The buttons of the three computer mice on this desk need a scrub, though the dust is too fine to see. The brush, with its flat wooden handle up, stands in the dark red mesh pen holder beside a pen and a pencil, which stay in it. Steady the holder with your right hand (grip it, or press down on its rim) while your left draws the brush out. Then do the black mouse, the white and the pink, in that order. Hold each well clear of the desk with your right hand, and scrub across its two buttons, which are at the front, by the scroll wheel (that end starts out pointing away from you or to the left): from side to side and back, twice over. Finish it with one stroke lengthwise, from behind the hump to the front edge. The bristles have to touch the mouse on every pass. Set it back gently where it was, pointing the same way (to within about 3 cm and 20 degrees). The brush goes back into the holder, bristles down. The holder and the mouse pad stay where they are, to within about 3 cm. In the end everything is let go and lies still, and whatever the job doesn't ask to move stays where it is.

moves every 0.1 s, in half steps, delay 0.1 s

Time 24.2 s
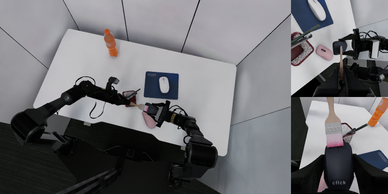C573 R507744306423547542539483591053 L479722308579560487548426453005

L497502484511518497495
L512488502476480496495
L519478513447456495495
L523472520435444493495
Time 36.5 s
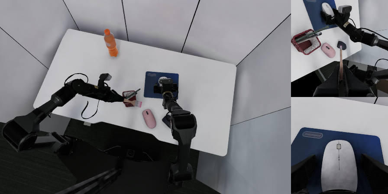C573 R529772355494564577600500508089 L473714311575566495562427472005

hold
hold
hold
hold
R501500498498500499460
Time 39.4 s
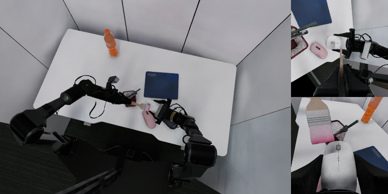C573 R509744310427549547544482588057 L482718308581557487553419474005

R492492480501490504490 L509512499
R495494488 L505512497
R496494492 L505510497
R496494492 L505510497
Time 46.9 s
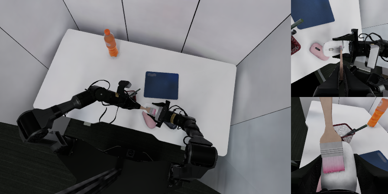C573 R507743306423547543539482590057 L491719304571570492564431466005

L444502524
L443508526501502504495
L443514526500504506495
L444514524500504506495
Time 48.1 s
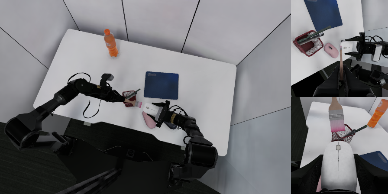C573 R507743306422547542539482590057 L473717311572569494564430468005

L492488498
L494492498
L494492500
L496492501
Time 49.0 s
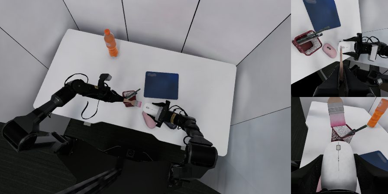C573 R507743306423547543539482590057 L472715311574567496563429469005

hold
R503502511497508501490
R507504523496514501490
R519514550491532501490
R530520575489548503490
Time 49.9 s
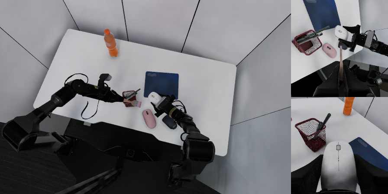C573 R515747324444551566571489569057 L472715311574567496563429469005

R552536605480572504490
R553534601482570505490
R548536591482564503490
R542536583482560503490
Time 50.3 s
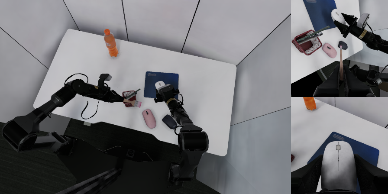C573 R526753344477558578595497530057 L472715311574567496563429469005

R527550566482546503490
R516566554482532503490
R505576535487516500490
R498580525490504497490
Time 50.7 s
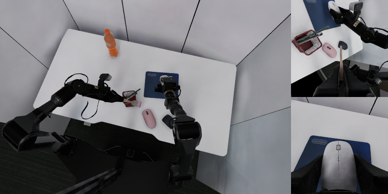C573 R530761353493564576600501508057 L472715311574567496563429469005

R495562515492498498490
R493540515
R494518513
R492510510
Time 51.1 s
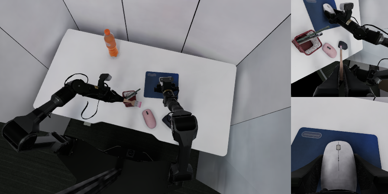C573 R530771355495569573600501506057 L472715311574567496563429469005

R494506506
R494506504
R495506503
R493506502
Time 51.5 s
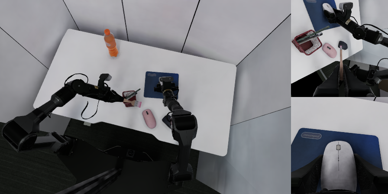C573 R530771355495568573600501506057 L472715311574567496563429469005

R495506503
R496504501
R496504499
R498504499
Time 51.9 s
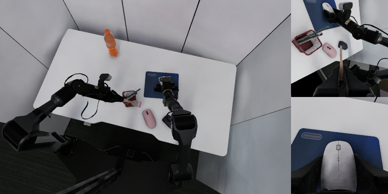C573 R530771356494567574600500507057 L472715311574567496563429469005

R498504499
R499504497
R499504497
R499504497
R499502497
hold
R499502497
hold
R499502497498500499533
R499502497498500499533
R501502498498502499526
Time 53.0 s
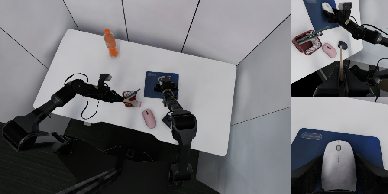C573 R529772356494568573600500508072 L472715311574567496563429469005

R504498501500502500507
R503496503
R503494503
R503496503
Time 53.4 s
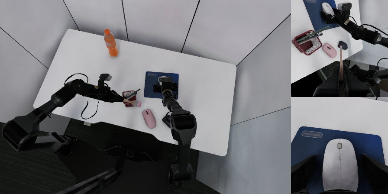C573 R529772355494568573600500508089 L472714311574567496563429469005

R502486501
R501478498504500499500
R501454492506500500500
R501434484508500501500
R492428455508496501500
R479432430508492501500
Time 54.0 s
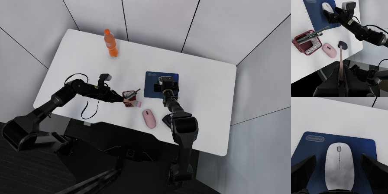C573 R529765354494566575600500508089 L472714311574567496563429469005

R460458398506484502500
R444476381508480502500
R437490372508476502500
R433492369510476503500
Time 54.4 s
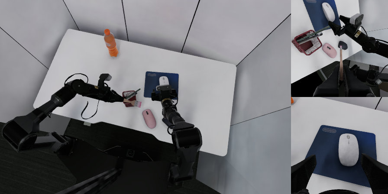C573 R523759337488565575599500516089 L472714311574567496563429469005

R434492367510476503500
R434490367509476505500
R442490376509478505500
R449492385507482504500
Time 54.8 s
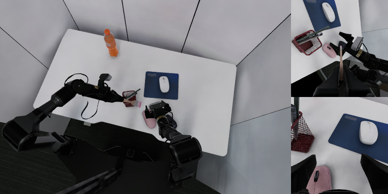C573 R512759314476563574595499532089 L472714311574567496563429469005

R466492417507488504500
R481492443505492504500
R494490473505498504500
R498492487
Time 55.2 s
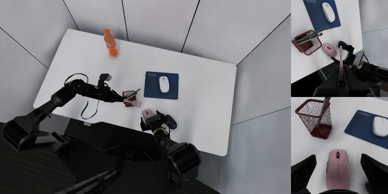C573 R505758300469561573592500539089 L472714311574567496563429469005

R501494496
R503496497
R503496497
R503496497
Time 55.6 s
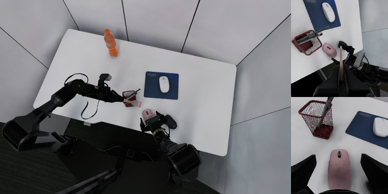C573 R505758300469560574592500539089 L472714311574567496563429469005

R501496498
R501498498
hold
hold
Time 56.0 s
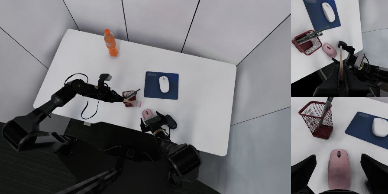C573 R505757299469559574592500539089 L472714311574567496563429469005

hold
hold
R499506502
R499512504
R498532506496500499500
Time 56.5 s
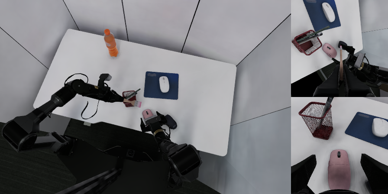C573 R505757300469559575592500539089 L472714311574567496563429469005

R496550507493500496500
R492562512493500496500
R488564517494498498500
R487552519
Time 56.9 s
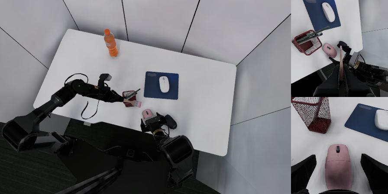C573 R506766300471563572593500538089 L472714311574567496563429469005

R489538515498498499500
R493524515
R494516511
R495510509
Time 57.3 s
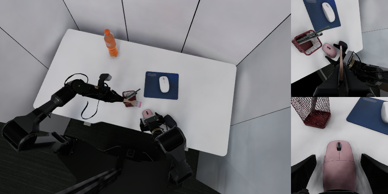C573 R505772301471564571592500538089 L472714311574567496563429469005

R498506508
R498504508
R496504507
R496504507
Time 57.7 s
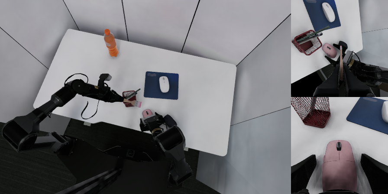C573 R505772301471564571592500538089 L472714311574567496563429469005

R498504506
hold
hold
hold
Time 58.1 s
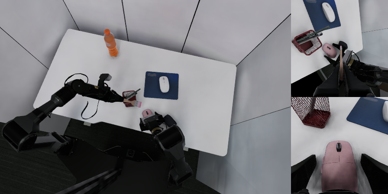C573 R504773302471564571592500538089 L472714311574567496563429469005

hold
R500500500500500500460
R500500500500500500460
R500500500500500500460
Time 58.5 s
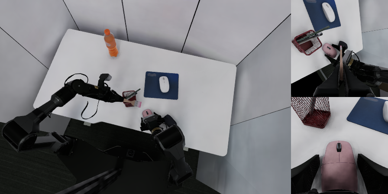C573 R504773302471564571592500538065 L472714311574567496563429469005

R500500500500500500460
R500500500500500500460
R500500500500500500460
hold
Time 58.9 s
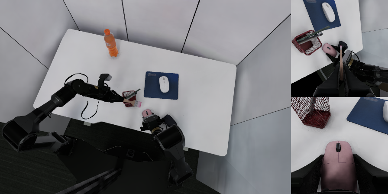C573 R504773302471564571592500538055 L472714311574567496563429469005

R500494500
R501490498
R501478496
R502466492502500501490
R507440485506496502490
R511420478508492502490
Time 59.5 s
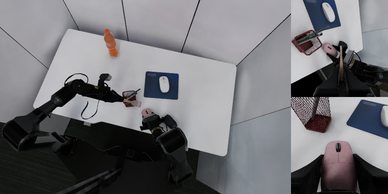C573 R504768303469562573592501538055 L472714311574567496563429469005

R511420487513474500490 L504502499
R510432495514456496490 L507502498499500497495
R504446501516444495490 L518504495496500494495
R499454502516440495490 L530508491494502492495
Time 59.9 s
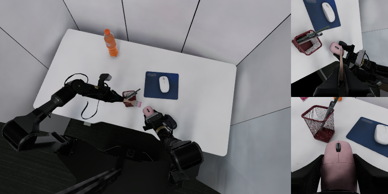C573 R506755303458556572586499551055 L472714311574567495562428469005

R498454508521438494490 L542512486491504489495
R498452512523436495490 L548516488491504489495
R499452510523436495490 L546518488491504489495
R501454509520438496490 L544518489493504489495
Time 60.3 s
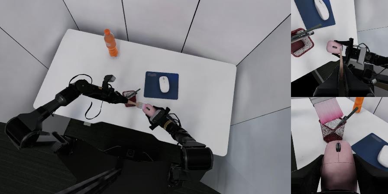C573 R507748305437550560564489576055 L478715308578562491557423471005

R502470501511452497490 L534514492494502492495
R503482497505464497490 L525514494496502494495
R501492496503480499490 L514512496
R501496498500492500490 L509512499
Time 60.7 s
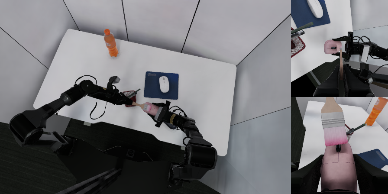C573 R507743306424547544541482589055 L483716307581558488553420472005

L504510499
L504510499
R499496502 L504510499
R499496502 L504510499
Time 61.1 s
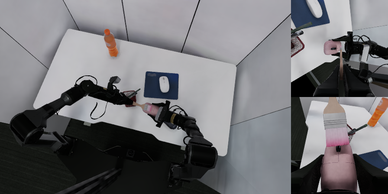C573 R507743306423548542539483590055 L484716307581557488553420472005

R499496502 L503510499
R499496502 L503508499
L501506498
L499504497
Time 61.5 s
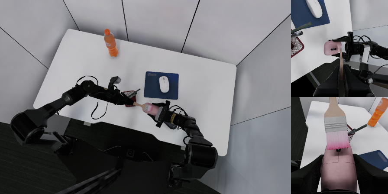C573 R507743306423547542539483590055 L484717307581557488553420472005

hold
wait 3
L494506504500496506495
L491514510499494510495
L485520508511504512495
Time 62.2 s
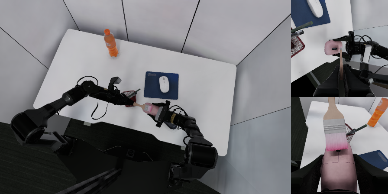C573 R507743306423547542539483590055 L484718307580558488554420473005

L480524504523514514495
L480522491539538509495
L480520479551556506495
L479518474551560504495
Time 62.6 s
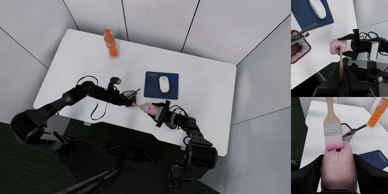C573 R507743306423548543539483590055 L482720307577563488554427458005

L479516474546556502495
L490508486514520502495
L501500503487488502495
L506498521452446505495
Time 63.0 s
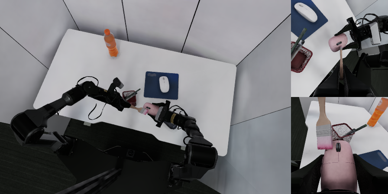C573 R507743306423548543539483590055 L480721305574566484541437434005

L507496536430420507495
L507498549418402507495
L503500562418394507495
R497498497 L499502561434410504495
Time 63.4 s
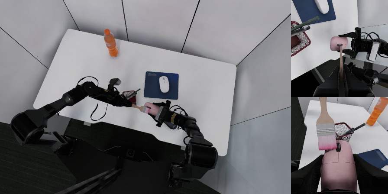C573 R508744307424548544540483590055 L482720306576563488561423482005

R495496496 L496504558451428503495
R495498496 L497504522487478502495
L499502497513514500495
L492508479548554501495
